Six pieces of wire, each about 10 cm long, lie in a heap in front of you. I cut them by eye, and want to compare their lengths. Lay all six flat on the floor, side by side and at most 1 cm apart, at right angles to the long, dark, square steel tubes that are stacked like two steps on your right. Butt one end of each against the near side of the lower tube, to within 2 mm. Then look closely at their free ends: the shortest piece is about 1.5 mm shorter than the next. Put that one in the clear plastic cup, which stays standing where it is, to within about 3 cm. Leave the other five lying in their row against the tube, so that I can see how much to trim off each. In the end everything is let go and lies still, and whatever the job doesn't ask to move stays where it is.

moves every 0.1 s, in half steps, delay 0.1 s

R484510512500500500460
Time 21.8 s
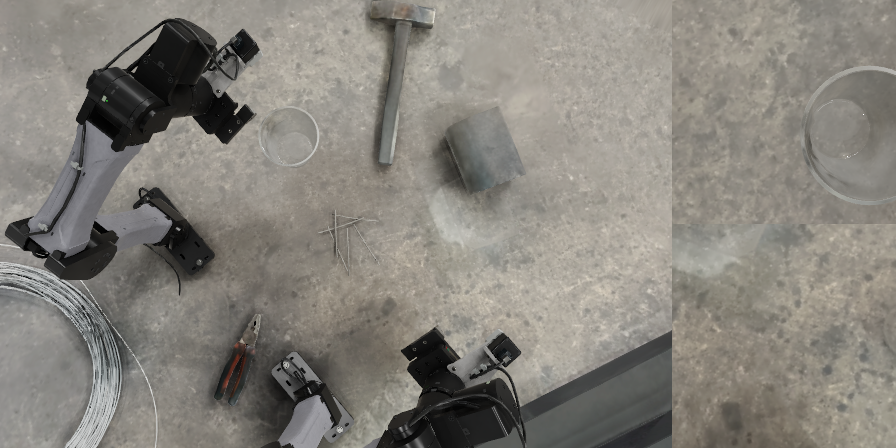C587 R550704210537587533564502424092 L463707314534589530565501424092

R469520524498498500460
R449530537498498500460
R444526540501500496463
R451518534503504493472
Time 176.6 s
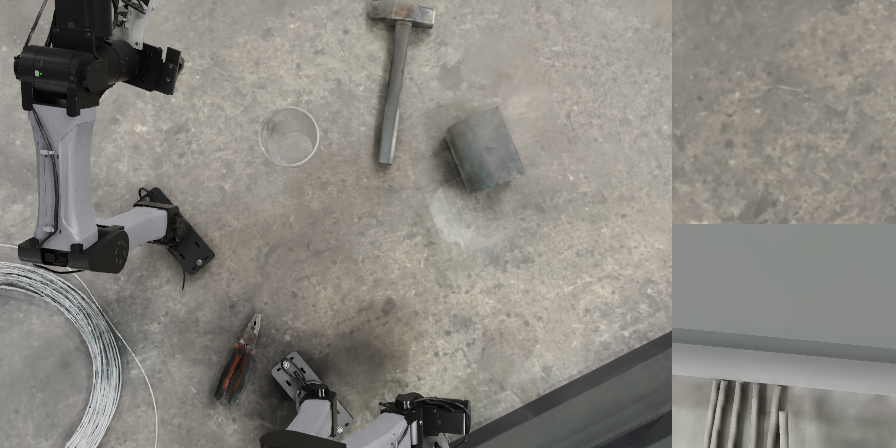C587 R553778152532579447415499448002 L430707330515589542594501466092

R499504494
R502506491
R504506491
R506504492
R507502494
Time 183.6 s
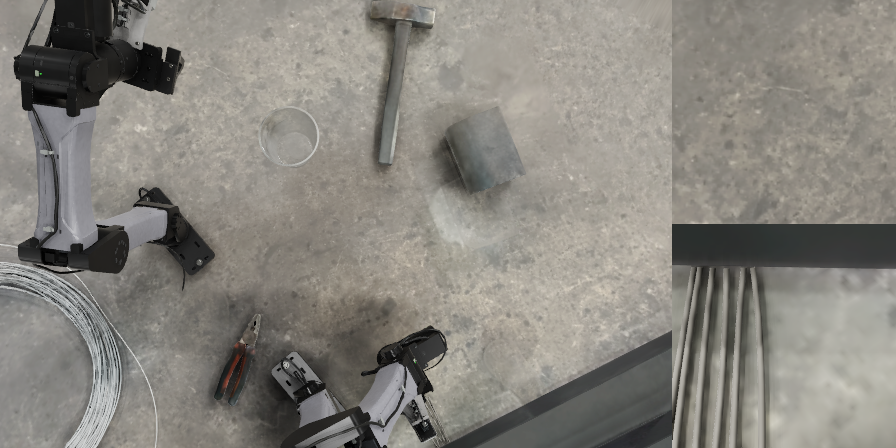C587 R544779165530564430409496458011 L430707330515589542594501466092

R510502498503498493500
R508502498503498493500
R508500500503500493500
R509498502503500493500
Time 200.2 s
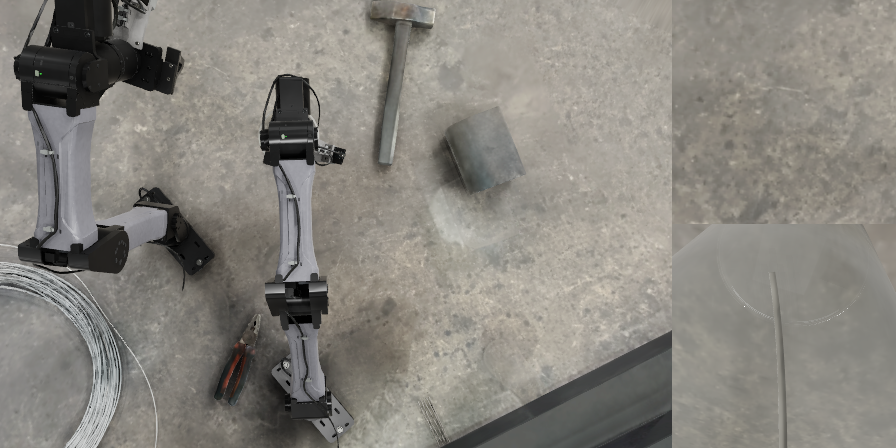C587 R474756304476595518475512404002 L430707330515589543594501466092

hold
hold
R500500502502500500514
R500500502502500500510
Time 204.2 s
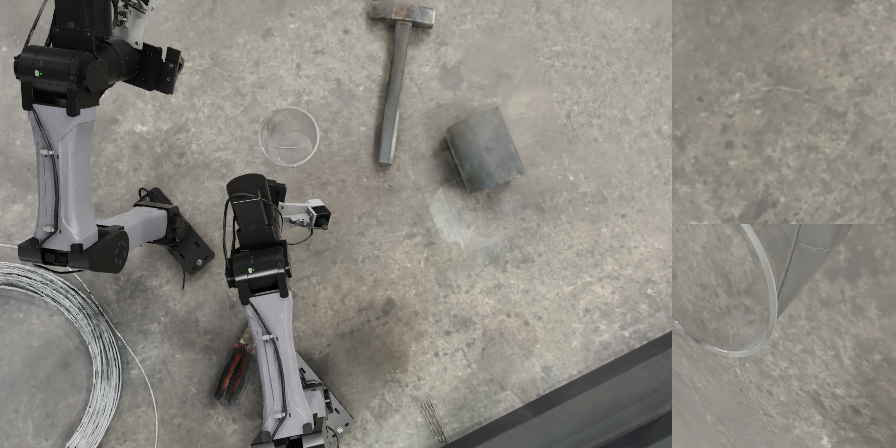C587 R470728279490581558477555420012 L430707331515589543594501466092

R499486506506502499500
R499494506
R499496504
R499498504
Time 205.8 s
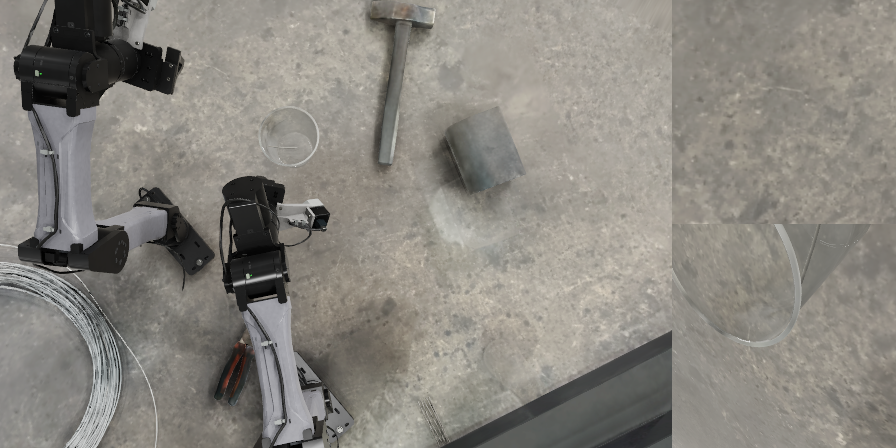C587 R470726280491579561476558422012 L430707331515589543594501466092

done
